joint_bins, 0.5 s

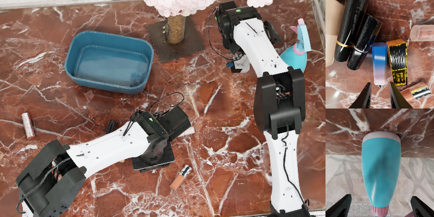R joints 9 137 121 -82 54 -80, 455 -371 116, 4 -81 -58, 100 5 -1, 87. L joints -56 113 80 -57 1 -65, 201 1 38, 0 -1 -100, 15 -99 1, 31. Camera -128 3 1149, 40 -3 -92, -9 -100 0

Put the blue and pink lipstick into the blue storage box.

128 128 128 128 128 128 234 128 128 128 128 129 128 82
